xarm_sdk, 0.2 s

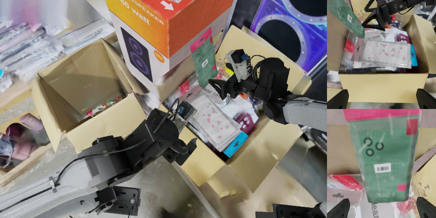R 425 -23 529, 56 73 -39, 78 -63 -6, 91. L 189 96 616, 58 -48 -65, -64 -77 0, 92. Camera -3 101 1200, 39 7 -92, 11 -99 -3
right.set_servo_cartesian([425.2, -22.6, 528.7, -171.0, -66.9, 42.8])
right.set_gripper_position(843)
left.set_servo_cartesian([188.8, 96.1, 616.1, 180.0, -49.3, -39.6])
left.set_gripper_position(850)

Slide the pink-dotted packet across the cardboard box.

right.set_servo_cartesian([392.4, -32.6, 542.7, -171.4, -58.2, 42.1])
right.set_gripper_position(850)
left.set_servo_cartesian([188.8, 96.1, 616.1, 180.0, -49.2, -39.6])
